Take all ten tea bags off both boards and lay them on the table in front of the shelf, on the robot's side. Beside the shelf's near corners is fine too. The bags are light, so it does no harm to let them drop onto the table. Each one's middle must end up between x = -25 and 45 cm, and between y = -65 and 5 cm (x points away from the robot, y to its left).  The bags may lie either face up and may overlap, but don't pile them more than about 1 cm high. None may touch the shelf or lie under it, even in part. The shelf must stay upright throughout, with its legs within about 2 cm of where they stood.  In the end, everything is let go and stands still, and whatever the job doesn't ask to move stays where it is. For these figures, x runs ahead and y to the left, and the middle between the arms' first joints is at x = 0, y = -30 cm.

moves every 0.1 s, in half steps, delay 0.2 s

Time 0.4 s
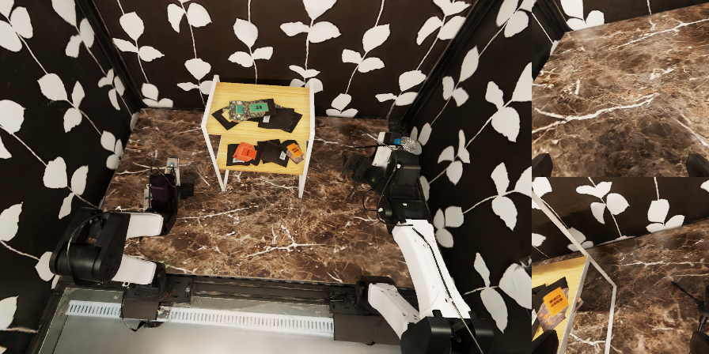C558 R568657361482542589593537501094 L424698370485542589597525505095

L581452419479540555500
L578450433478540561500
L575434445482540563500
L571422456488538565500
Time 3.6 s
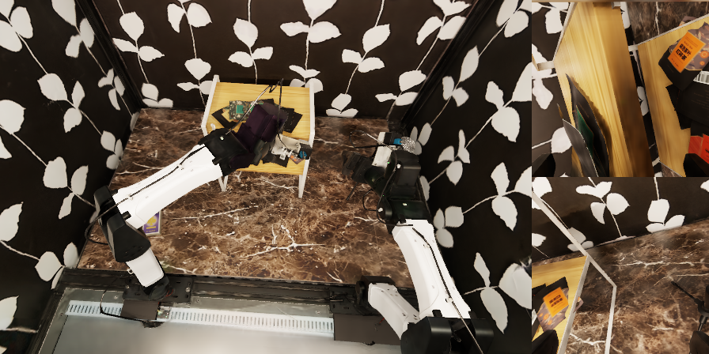C558 R568657361482542589593537501094 L510639371533554578476584452091

L509484510504500492500
L509484511504500492500
L509484511504500492500
L509484510504500492500
L509484510504500492500
L507486510504500494500
L507486510504500494500
L507486510504500494500
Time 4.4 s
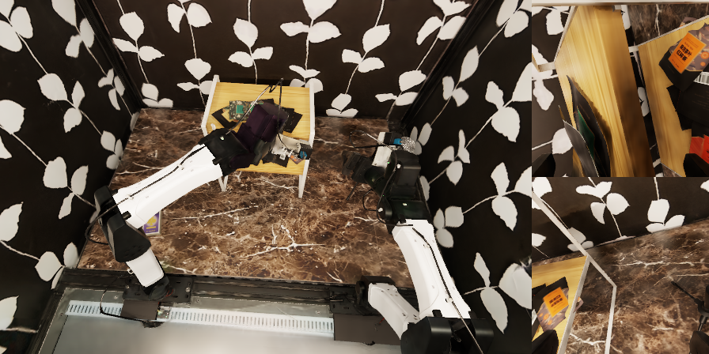C558 R568657361482542589593537501094 L510639371533553578476584452091

L507486510504500494500
L507486510504500494500
L507488510502500494500
L506490508
L504492504
L502494502
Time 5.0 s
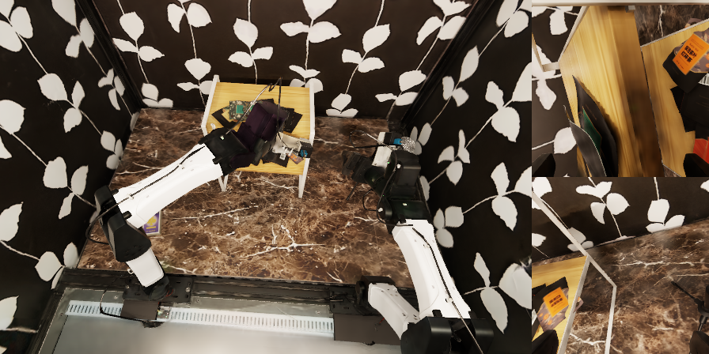C558 R568657361482542589593537501094 L511638372534552578477585453091

L502496502
L502496502
L502496502
L502496502
L502494502
L500496502
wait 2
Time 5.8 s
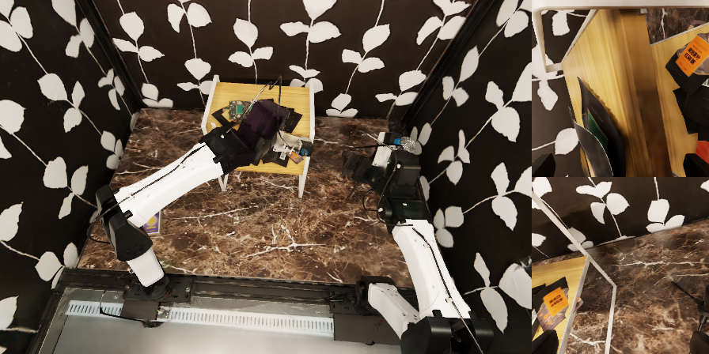C558 R568657361482542589593537501094 L511638372534552578478586453091

hold
L498508496500500498495
L498518496500500498495
L494536492500500500492
L489548487500500500494
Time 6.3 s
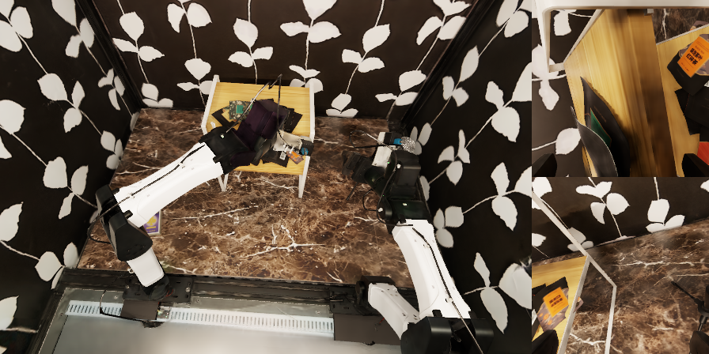C558 R568657361482542589593537501094 L511638372535551578478586453087

L485540483502500498492
L483534481502500496494
L485538481498500502495
L487540481494500506500
